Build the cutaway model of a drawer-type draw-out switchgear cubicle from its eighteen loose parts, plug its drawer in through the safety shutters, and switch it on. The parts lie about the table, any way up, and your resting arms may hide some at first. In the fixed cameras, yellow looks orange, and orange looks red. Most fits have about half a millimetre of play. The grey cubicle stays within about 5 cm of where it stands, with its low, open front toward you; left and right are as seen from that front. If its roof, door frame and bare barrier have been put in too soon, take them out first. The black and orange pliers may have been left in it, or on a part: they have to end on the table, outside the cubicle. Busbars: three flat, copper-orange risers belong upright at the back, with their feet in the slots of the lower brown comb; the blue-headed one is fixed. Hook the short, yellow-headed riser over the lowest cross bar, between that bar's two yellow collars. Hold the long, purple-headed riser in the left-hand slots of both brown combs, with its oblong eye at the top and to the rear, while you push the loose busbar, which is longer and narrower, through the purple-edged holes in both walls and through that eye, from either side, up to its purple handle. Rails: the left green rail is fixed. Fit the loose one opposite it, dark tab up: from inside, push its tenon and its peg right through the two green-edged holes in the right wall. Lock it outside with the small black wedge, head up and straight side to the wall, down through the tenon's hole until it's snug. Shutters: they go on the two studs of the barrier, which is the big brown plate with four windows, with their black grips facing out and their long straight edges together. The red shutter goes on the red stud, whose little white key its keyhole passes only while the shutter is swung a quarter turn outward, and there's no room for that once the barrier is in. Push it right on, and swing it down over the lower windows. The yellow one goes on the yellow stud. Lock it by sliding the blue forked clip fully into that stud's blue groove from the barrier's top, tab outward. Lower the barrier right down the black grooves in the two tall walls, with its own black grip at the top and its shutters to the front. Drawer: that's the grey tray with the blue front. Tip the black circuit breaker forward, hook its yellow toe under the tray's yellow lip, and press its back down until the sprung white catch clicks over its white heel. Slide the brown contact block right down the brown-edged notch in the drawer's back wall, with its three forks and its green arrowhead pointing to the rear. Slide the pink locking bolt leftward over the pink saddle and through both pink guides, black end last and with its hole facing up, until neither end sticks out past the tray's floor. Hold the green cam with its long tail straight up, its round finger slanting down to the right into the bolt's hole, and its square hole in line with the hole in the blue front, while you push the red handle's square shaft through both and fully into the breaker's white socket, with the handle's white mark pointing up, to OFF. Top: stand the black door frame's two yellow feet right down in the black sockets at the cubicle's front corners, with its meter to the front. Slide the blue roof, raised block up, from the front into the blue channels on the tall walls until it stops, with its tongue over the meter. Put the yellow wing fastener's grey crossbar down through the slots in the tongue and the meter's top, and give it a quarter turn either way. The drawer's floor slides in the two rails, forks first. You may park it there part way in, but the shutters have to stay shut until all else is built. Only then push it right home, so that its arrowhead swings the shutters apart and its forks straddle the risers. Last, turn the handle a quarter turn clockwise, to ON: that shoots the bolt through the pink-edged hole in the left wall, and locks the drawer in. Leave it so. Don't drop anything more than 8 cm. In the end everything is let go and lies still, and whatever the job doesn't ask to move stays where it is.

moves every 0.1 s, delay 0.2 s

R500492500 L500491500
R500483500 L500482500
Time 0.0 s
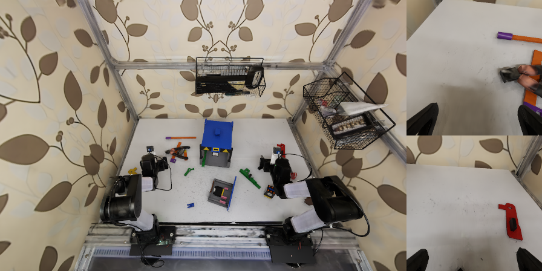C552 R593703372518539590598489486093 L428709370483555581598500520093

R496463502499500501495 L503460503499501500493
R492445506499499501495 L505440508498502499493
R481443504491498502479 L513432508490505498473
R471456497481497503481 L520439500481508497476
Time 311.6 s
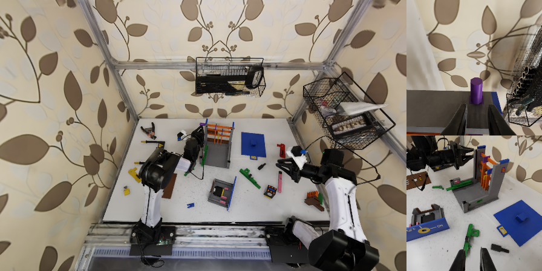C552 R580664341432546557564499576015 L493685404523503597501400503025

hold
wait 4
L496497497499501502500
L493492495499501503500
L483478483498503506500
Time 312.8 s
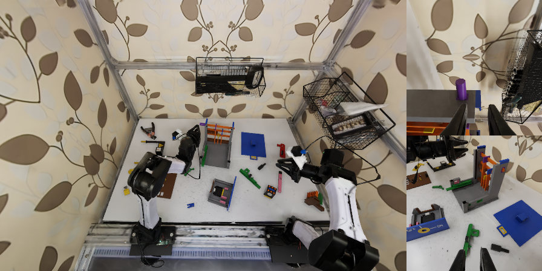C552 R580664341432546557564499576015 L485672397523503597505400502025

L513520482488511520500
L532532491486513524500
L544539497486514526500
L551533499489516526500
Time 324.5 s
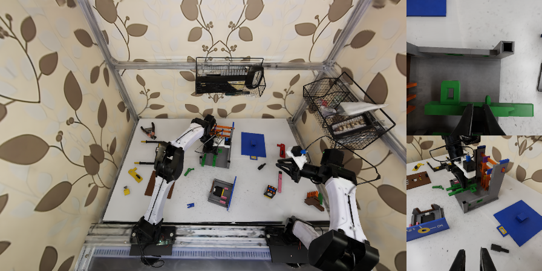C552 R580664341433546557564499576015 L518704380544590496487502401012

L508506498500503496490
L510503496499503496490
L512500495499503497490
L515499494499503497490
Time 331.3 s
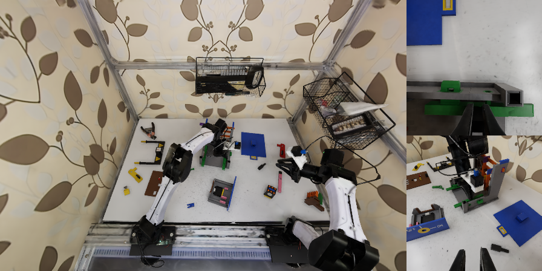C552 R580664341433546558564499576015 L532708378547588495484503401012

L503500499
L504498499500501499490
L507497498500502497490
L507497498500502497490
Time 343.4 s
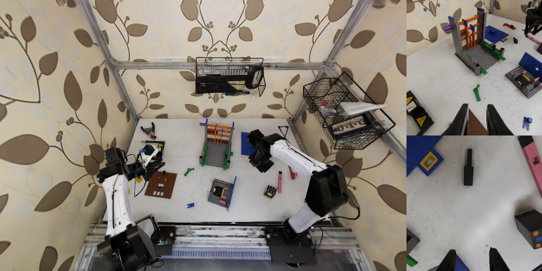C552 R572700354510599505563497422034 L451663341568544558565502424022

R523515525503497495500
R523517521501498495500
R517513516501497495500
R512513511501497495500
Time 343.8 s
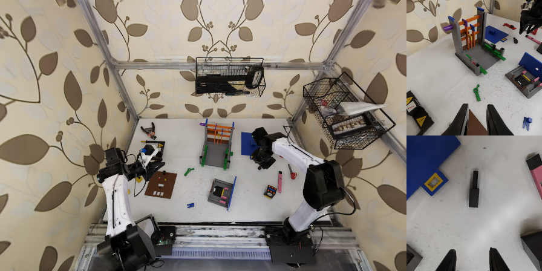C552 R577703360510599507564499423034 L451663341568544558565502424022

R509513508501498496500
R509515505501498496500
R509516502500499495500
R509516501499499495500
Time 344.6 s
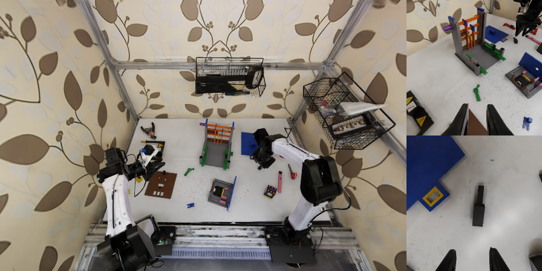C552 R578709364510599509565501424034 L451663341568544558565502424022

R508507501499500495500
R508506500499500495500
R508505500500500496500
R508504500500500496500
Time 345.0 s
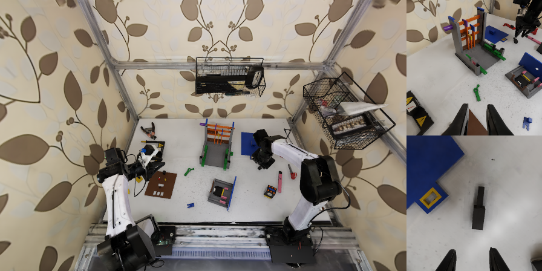C552 R579710364510599509565500424034 L451663341568544558565502424022

R508504500500500496500
R506503499499500496500
R504503499
R502502499
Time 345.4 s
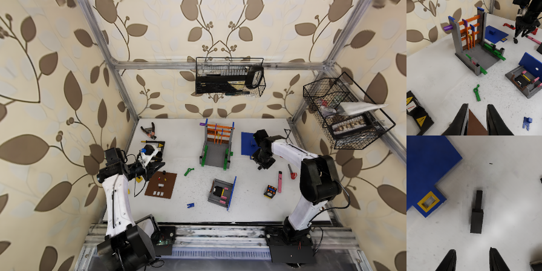C552 R580711364512599509565499424034 L451663341568544558565502424022

hold
hold
hold
hold
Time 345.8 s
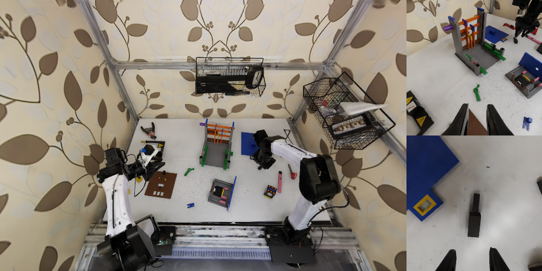C552 R581711364514599509565498424034 L451663341568544558565502424022

R502507500
R504514502500500499500
R505519504
R505518506
R503514508
R502507508
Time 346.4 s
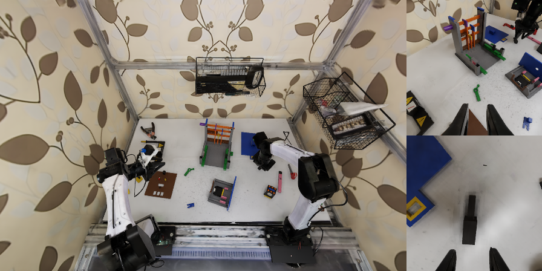C552 R582717363515599507565495424034 L451663341568544558565502424022

R501506508
R501506507
R502509505
R501507504
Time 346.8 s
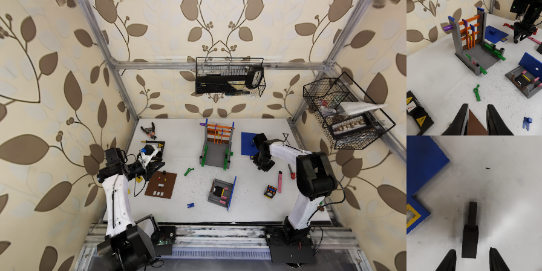C552 R583719365515599508565496424034 L451663341568544558565502424022

R501506504
R501506505
R501504504
R501503503
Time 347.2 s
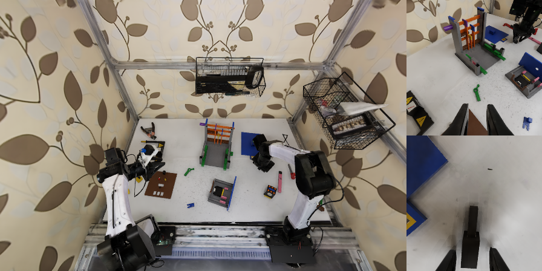C552 R583722365515599508565496424034 L451663341568544558565502424022

R500501503
R500500503
R500500503
R500500502
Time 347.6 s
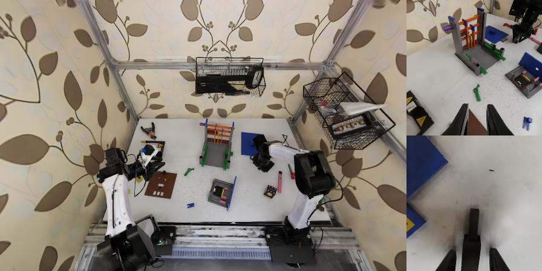C552 R583722365515599509565497424034 L451663341568544558565502424022

hold
hold
R500501501
R500502500
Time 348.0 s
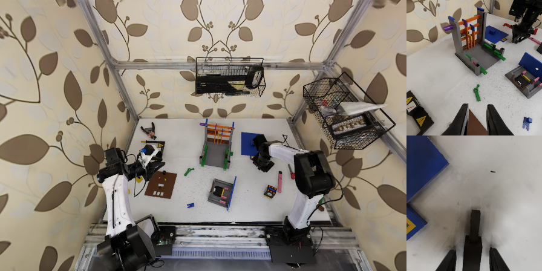C552 R583722366515598509565497424034 L451663341568544558565502424022

R500503500
R500503500
R501504499
R501504499
R500500500
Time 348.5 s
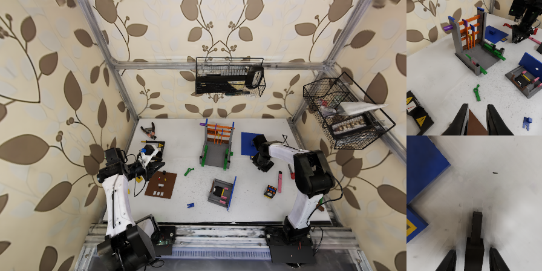C552 R583723366515598509565498424034 L451663341568544558565502424022

hold
R500499500
R499498500
R499497500
R499496499
R499496500
R499496500
R499495500
R499495500500500500465
R499495500500500500465
R499495501501500500485
R499496501501500500485
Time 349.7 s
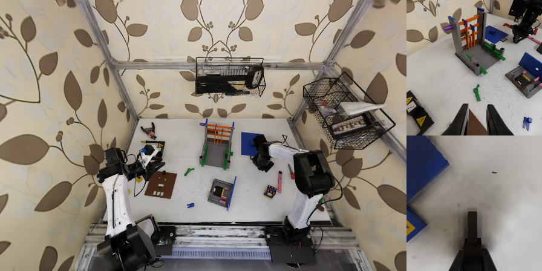C552 R583723366515598509565497424015 L451663341568544558565502424022

R499496502501500500485
R499496502
R499496502
R499497502
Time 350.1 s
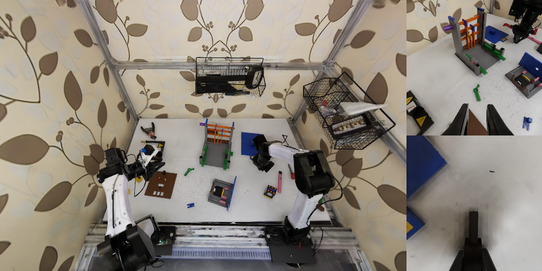C552 R583723365515598508565496424015 L451663341568544558565502424022

R500498501
R500498502
R500498501
R500498501
R500498501
R500498501
R500498501
R499498501
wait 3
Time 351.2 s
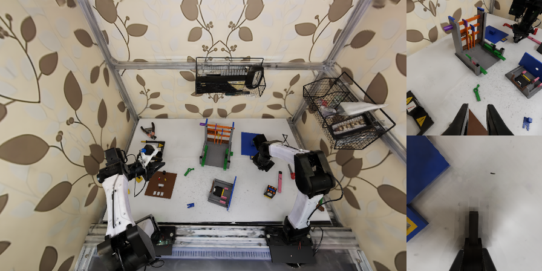C552 R583722366515598509565497424015 L451663341568544558565502424022

hold
R500495501 L506497505498503499500
R500489500 L512493509495507499500
R500478500 L521487517492513498500
R500470498 L526481523490515499500
R495472495500492498490 L532483523488517499500
R491478492500485496490 L535487520486517499500
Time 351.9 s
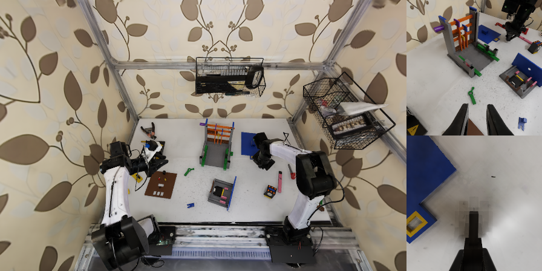C552 R583716367515598511565499424015 L457661347576547546554495416022

R492490489498485495490 L524492511489511499500
R490495490498482494490 L525496509489510500500
R490497490499480493490 L530497508489511501500
R491498491499482494490 L527496509490510501500
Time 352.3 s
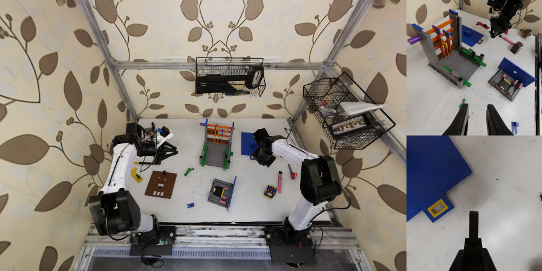C552 R580709367516597516573499432016 L466659354582550527540485409022

R490498490499481494490 L531500508490511501500
R491499491500480494490 L533502506489511502500
R492501491499482494490 L531502506490510502500
R491500491500481493490 L535505504490511503500
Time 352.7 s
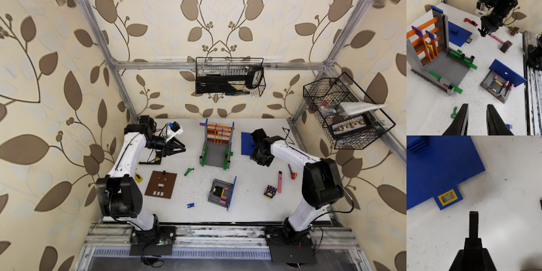C552 R577706366517596521583497445016 L477660359584553511527477406022

R490499493501481493490 L535507502489511503500
R490500493501481493490 L534506502490511503500
R490499493501481493490 L536509498489512504500
R490499494501481493490 L536511495489511504500
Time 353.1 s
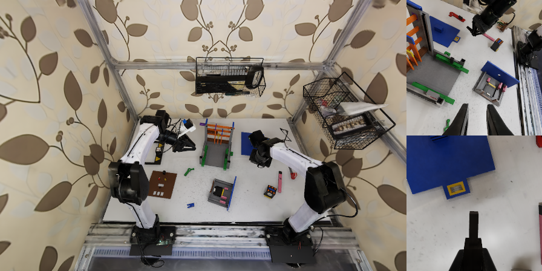C552 R574703364518595525591493459016 L490663362583555495514470406022

R490500494501481493490 L536512493490511505500
R490500493501480493490 L537514490490511505500
R490500493502480493490 L537516489491510505500
R490500494502481493490 L535516488491509505500
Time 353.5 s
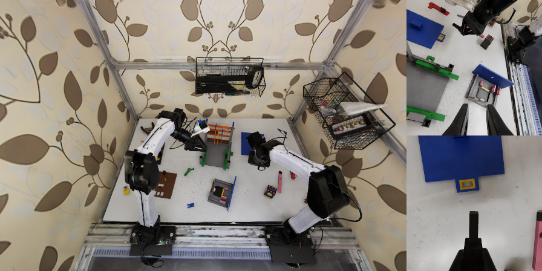C552 R571701363519593531596489475016 L503667361579558479503462407022

R488498494503479491490 L531517487493505504500
R487497493503476490490 L527517488495502502500
R486496491503474489490 L516511493
R486495491504474489490 L508505498
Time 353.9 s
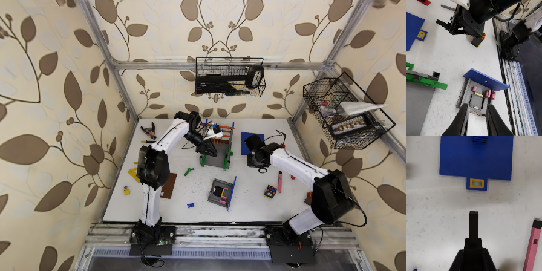C552 R567698361518591537598483493015 L515674357574559468496455411022

R486495492504474488490 L503497502
R486496492504474488490 L502496501
R486496492504474487490 L500496500
R487496491505474487490 L500496499
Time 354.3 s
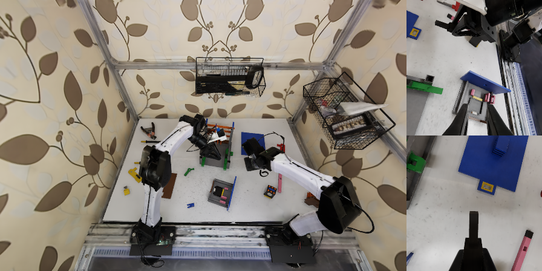C552 R562694358517587546595473516016 L517676356574559467497454411022

R487496491505474487490 L500496499
R487496491505474487490 L500496498
R486496491506474487490 L500496499
R486496491506475486490 L500496499
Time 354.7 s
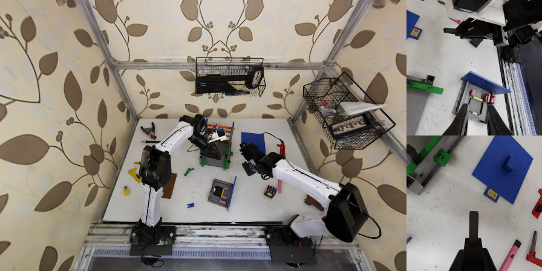C552 R558691354514583554585462537016 L517676356574559467497454411022

R486496490506475486490 L500496499
R487496491507475486490 L500496499
R488496491507476486490 L500497499
R488496491507476485490
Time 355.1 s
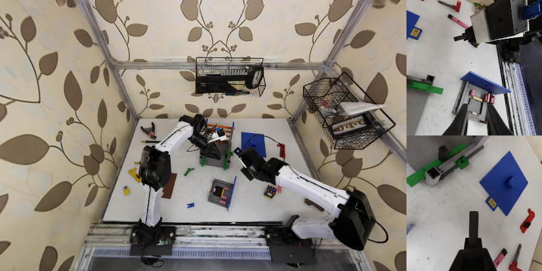C552 R554688350509578562569450553015 L517675356574559468497454411022

R486496492508476485490
R485497493508476485490
R484497496508476485490
R482496499508477485490
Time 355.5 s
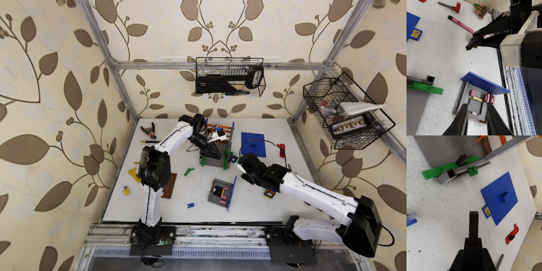C552 R551685346504572569548438562016 L517675356574559468497455411022

R479496504509477485490
R476497506509477485490
R474497508510477484490
R472497509510477484490
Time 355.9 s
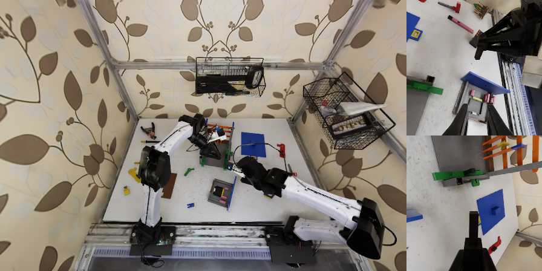C552 R546682346498566575525428565016 L517675356574559468497455411022

R471498510511478483490
R471499510511479483490
R476501508508484487490
R478500507507486489490
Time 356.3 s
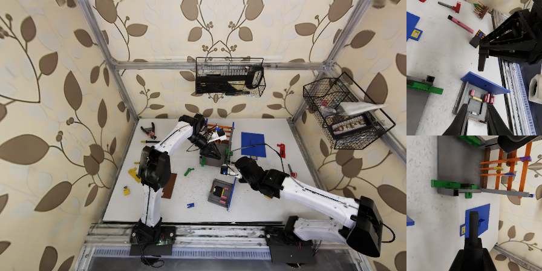C552 R540679347492559580500420560016 L517675356574559468497455411022

R479500507507487490490
R479500506507487491490
R480499506506489492490
R481500505506490493490
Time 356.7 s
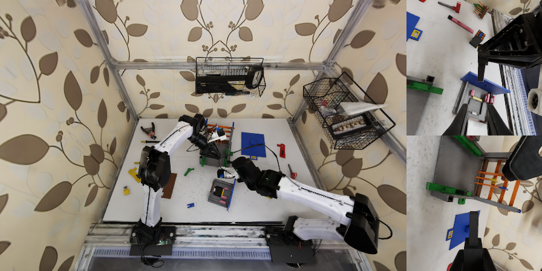C552 R536678348488555582485417554016 L517675356574559468497455411022

R481501505506490493490
R480499505506490494490
R481500505505491494490
R484502503504493496490
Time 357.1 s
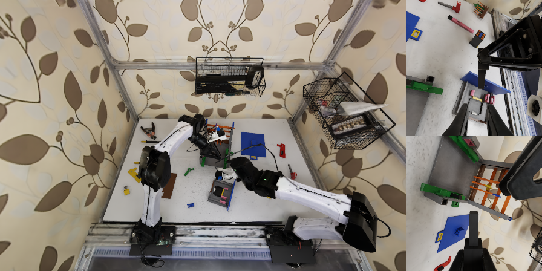C552 R534678349486553584476416549016 L517675356574559468497455411022

R486502503503495497490
R488501502502496499490
R489503502501497500490
R489503502501497500490
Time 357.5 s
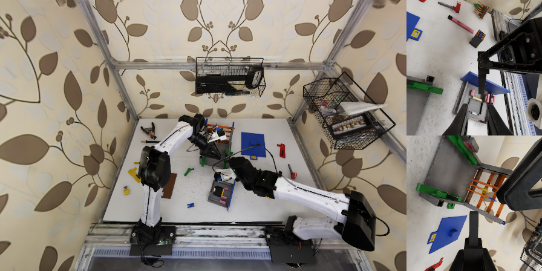C552 R532677350484551585470416545016 L517675356574559468497455411022

R489503502501497501490
R491502502
R493501501
R496501500
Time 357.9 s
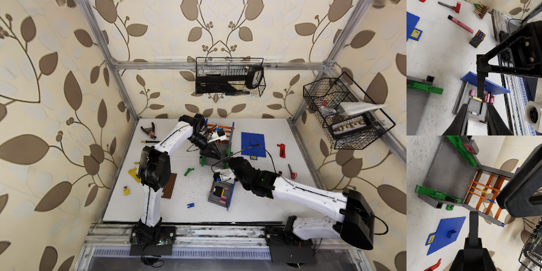C552 R531678350483550585469416544016 L517675356574559468497455411022

R497502499
R499503498
R499503498
R500503499
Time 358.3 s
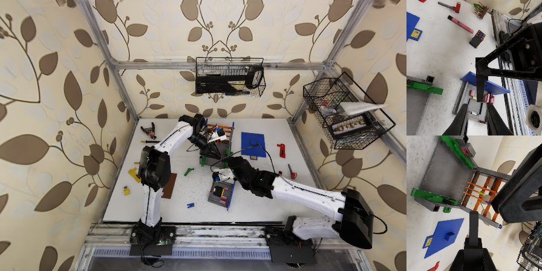C552 R530677350482549585470415543016 L517675356574558468497455411022

R501503499
R501503500
R502502500
R502502500
